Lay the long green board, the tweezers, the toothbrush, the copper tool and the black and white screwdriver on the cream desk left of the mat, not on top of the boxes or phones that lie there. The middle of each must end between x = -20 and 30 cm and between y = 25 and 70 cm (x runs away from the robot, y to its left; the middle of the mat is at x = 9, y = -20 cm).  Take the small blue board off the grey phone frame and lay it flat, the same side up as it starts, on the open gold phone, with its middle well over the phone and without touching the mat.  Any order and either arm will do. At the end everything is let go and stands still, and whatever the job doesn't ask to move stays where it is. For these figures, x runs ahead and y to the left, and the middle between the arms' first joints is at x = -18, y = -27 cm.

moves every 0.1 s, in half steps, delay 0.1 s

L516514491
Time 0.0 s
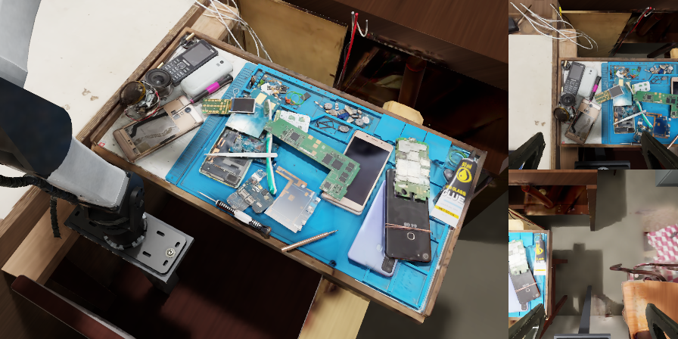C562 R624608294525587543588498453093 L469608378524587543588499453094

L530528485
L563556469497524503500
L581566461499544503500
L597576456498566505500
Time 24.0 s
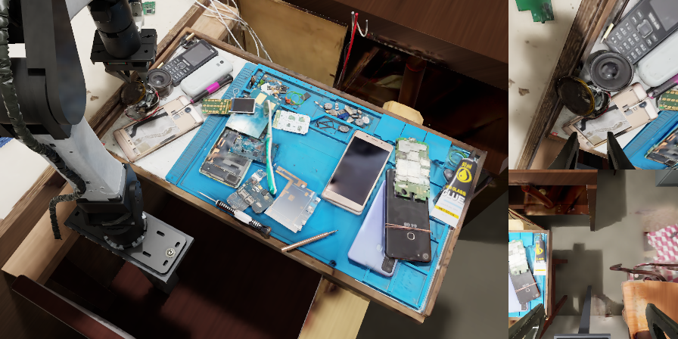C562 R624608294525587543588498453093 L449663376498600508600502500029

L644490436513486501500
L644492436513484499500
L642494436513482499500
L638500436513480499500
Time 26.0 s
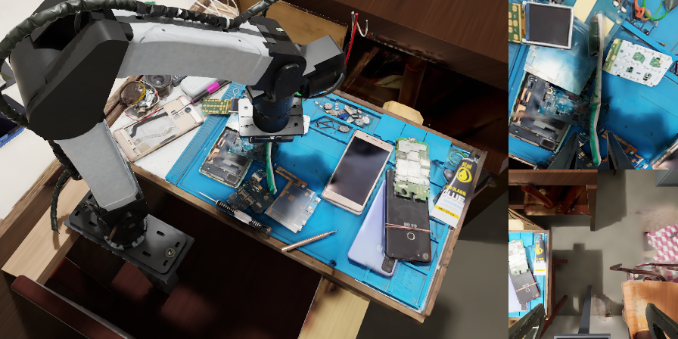C562 R624608294525587543588498453093 L504670350497598519600503504029

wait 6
L502512499
L504524498
L502540499
L502550499
L503548501
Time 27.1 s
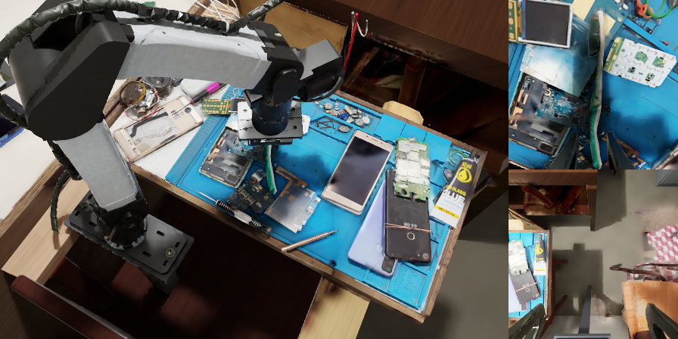C562 R624608294525587543588498453093 L504672349498598520600502504029

L504544500
L505532502
L504526500
L502522499
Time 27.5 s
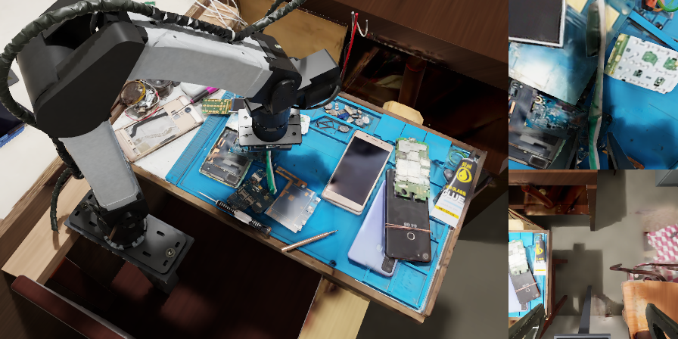C562 R624608294525587543588498453093 L505676350498598520600501504029

L499520498
L497518497498502505500
L497518497496502506500
L495518498496502506500
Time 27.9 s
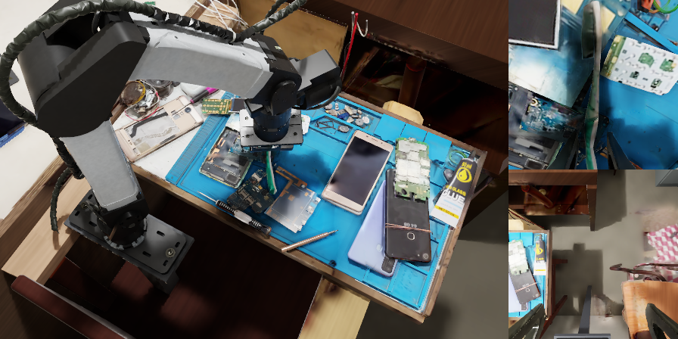C562 R624608294525587543588498453093 L505677350499598520600500504029

L495514498
L497508499
hold
L500502500500500500477
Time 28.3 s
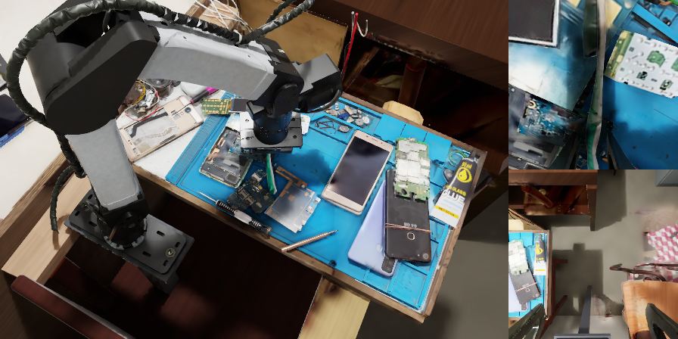C562 R624608294525587543588498453093 L505679350497598519600502503029

L499502498500500500477
L499500498500500500488
hold
hold
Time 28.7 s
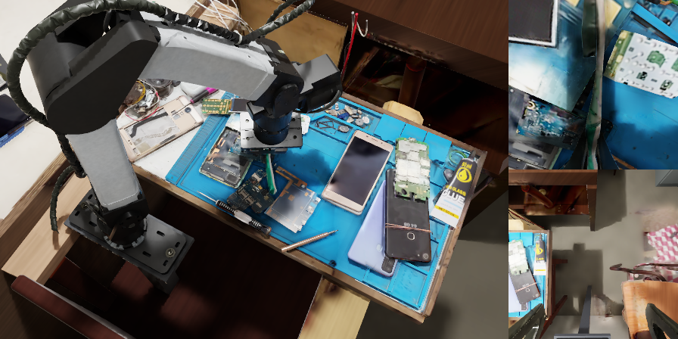C562 R624608294525587543588498453093 L505679350497598519600502503011

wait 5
L498482501
L496464502
L480428515
L465394530499498498490
L435390561
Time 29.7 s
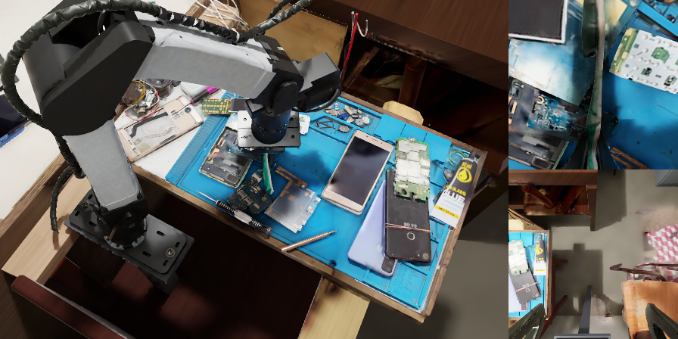C562 R624608294525587543588498453093 L503675350496598519600504503011

L400406582497498497490
L370446587493502503490
L365470586490508502490
L375478589491514499490
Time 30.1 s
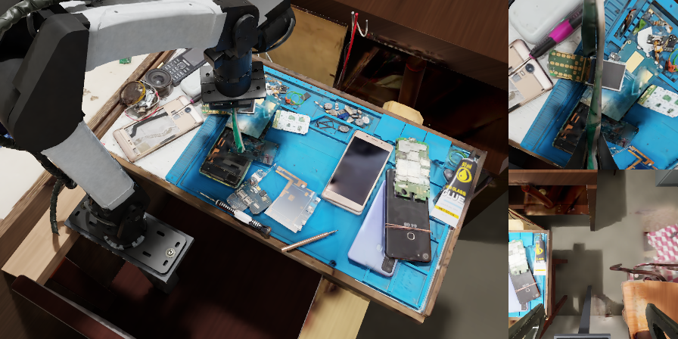C562 R624608294525587543588498453093 L487664364495598518599503511011

L381482593494516496490
L385480597496518495490
L386484604498518494490
L384486604496516495490
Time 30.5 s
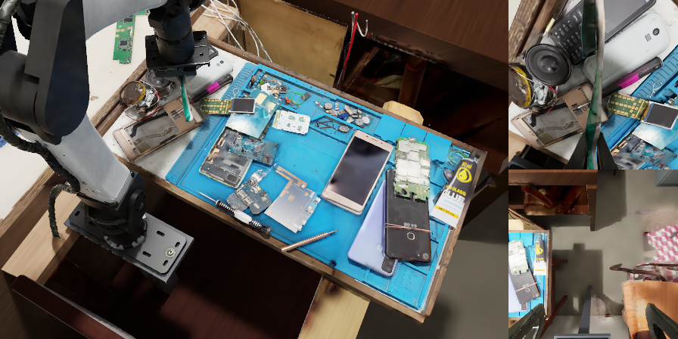C562 R624608294525587543588498453093 L464663378494599512599504513011

L382486605498516494490
L383486607498516494490
L381486603498514496490
L379488602498512496490
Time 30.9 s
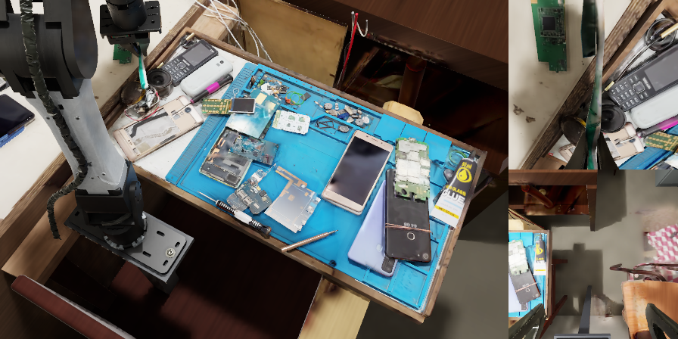C562 R624608294525587543588498453093 L443663396495599510599504512011

L378490601498510494490
L383502592496508495490
L390516584496508495490
L415540561496508495490
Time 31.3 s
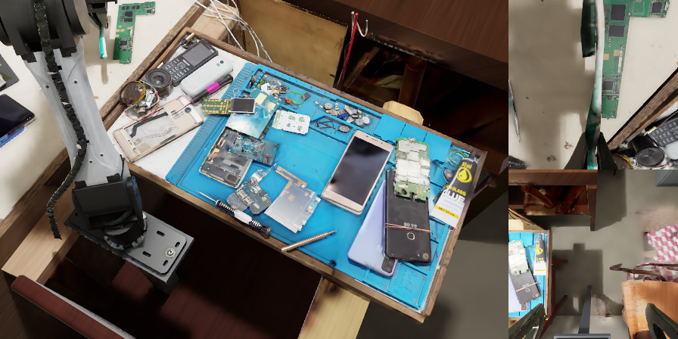C562 R624608294525587543588498453093 L422664413495600509599504512011

L435556546496506495490
L459562526498506494490
L474558524500504496490
L483542521505502496490
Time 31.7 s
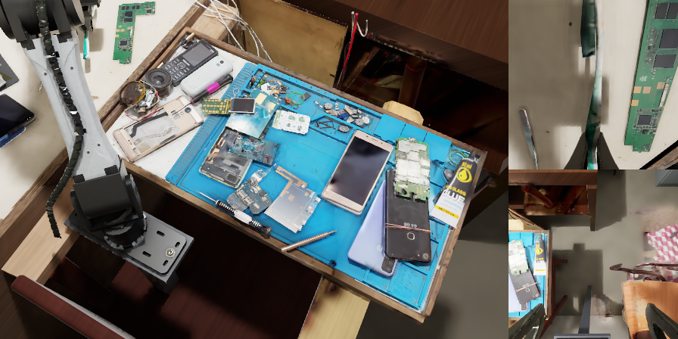C562 R624608294525587543588498453093 L412674419497600503600503509011

L488532523507502497490
L488522518507500497490
L490518513507500497490
L491514508505498496516
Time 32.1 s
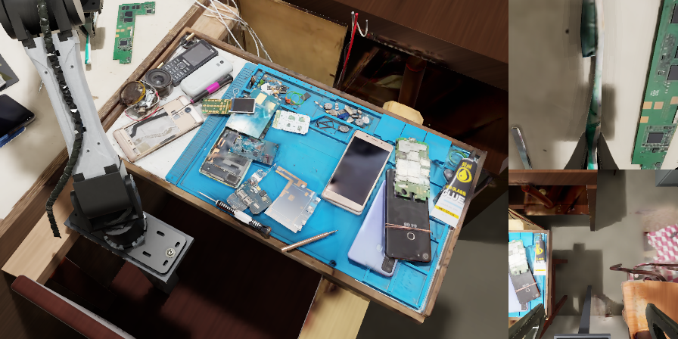C562 R624608294525587543588498453093 L411678420497600504600503508011

L492510508505498496516
L491504510506498498514
L491504508
L492504506
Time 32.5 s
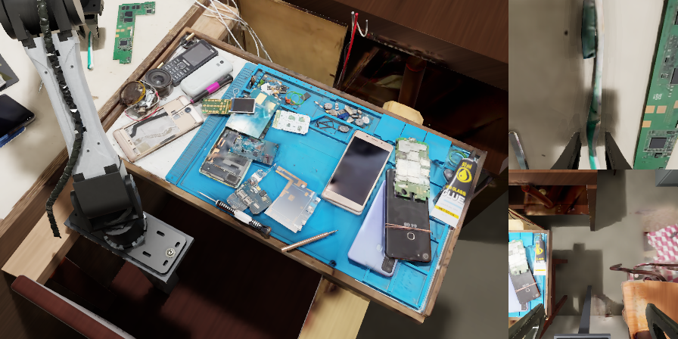C562 R624608294525587543588498453093 L411679421497600505600503508026

L493504505
L497504503
L501504502
L501504502
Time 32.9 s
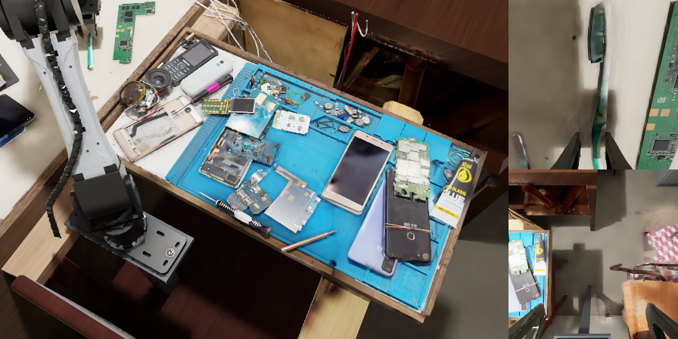C562 R624608294525587543588498453093 L410680421497600506600502509026

hold
hold
hold
hold
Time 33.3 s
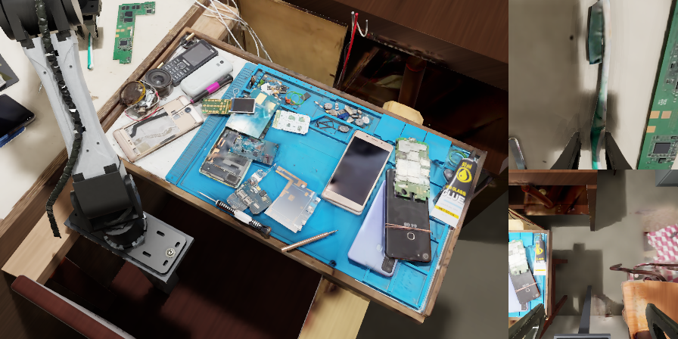C562 R624608294525587543588498453093 L410680421498600506600502509026

hold
L502476499
L504454498
L523416482500510500500
L541382465503518501500
L582382428504528500500
L614390401507534501500
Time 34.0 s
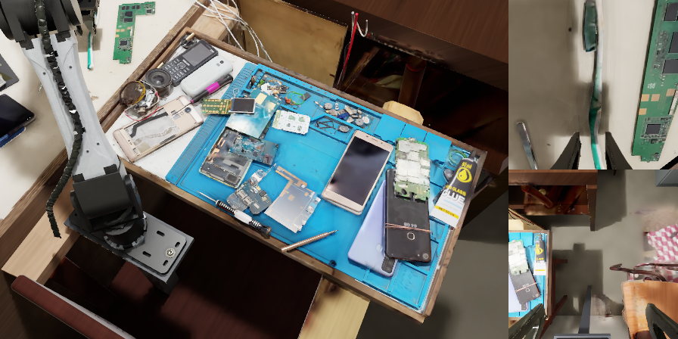C562 R624608294525587543588498453093 L412674419498600505600501505026

L641426383506540499500
L642456389508542499500
L634478397511542500500
L629482401513542499500
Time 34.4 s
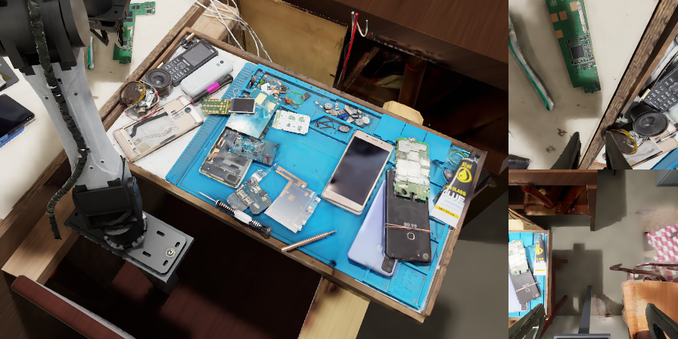C562 R624608294525587543588498453093 L434664398500600503599500484026

L629480405514544498500
L630478403514544498500
L628482399514544496500
L626484393512542497500
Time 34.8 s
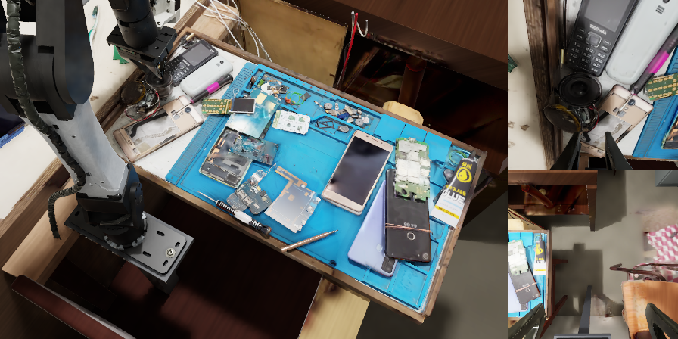C562 R624608294525587543588498453093 L455663380502600506591501458026

L622488389509538496500
L620488385509534496500
L613490379507532495500
L607492375507530495500
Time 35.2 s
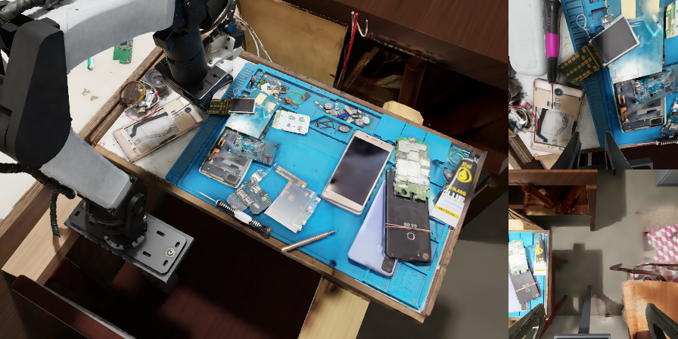C562 R624608294525587543588498453093 L477662361506600508574501433026

L601492371507526495500
L597494371507524495500
L595494372507522495500
L595496376507520495500
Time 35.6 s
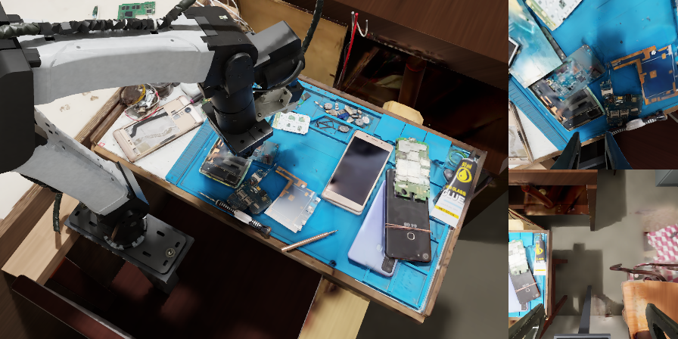C562 R624608294525587543588498453093 L495662338509599506554500416026

L599502381507516495500
L606504387507514491500
L597512406508510488500
L586520422507506486500
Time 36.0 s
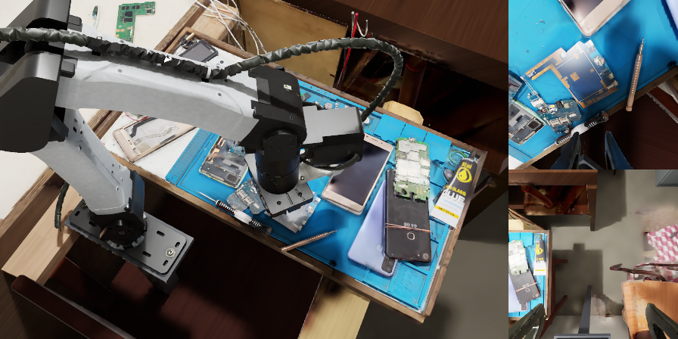C562 R624608294525587543588498453093 L509665316508600504536501407026

L562528452505502487500
L546530471505500487500
L533514490505496487500
L521504498505496491500
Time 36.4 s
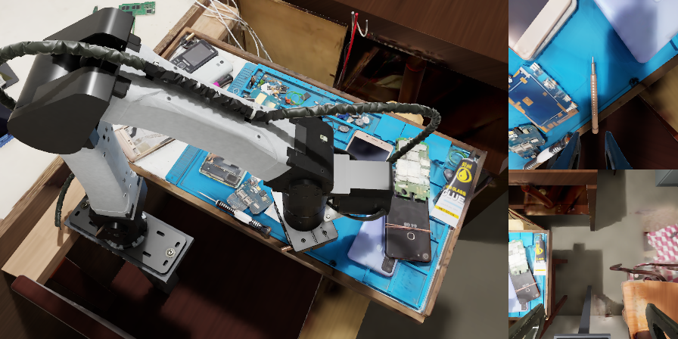C562 R624608294525587543588498453093 L517671307511599504532501405026

L509500501506496493500
L503498503505496496500
L501498502505496496500
L499498503506496498500
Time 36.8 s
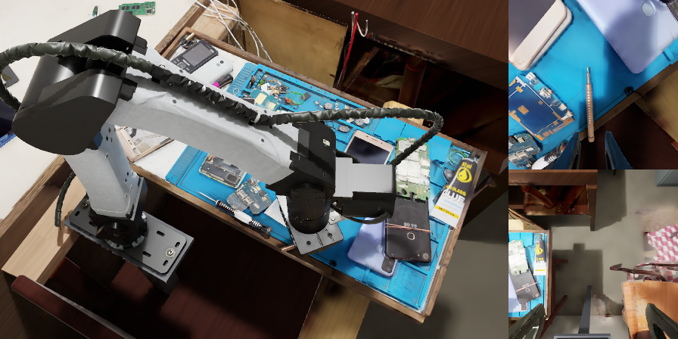C562 R624608294525587543588498453093 L519672307513599505532500405026

hold
L499496503
L499496503
hold
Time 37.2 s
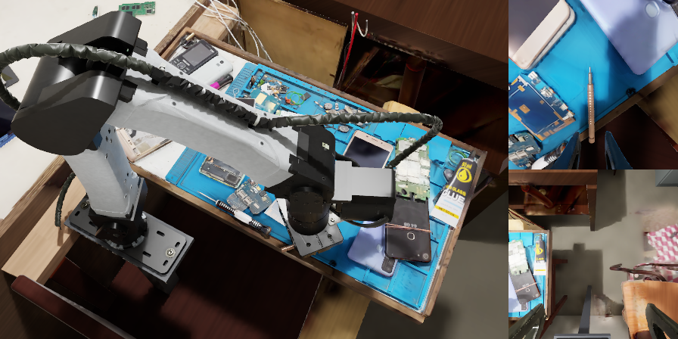C562 R624608294525587543588498453093 L519672307513599507534502406026

L502496499
L502496499
L502496499
L508508503
L516520506
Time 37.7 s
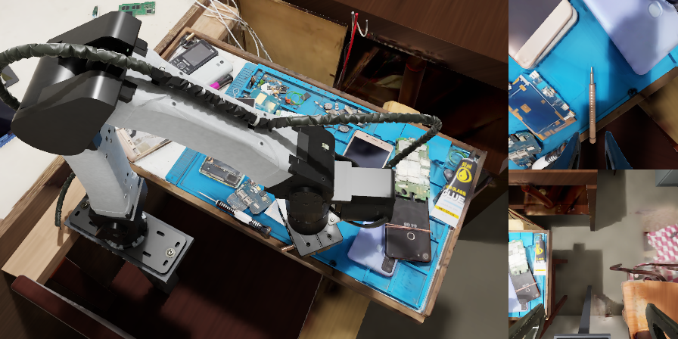C562 R624608294525587543588498453093 L519672307513599508534503406026

L514536507
L511552506
L504554505
L504548505
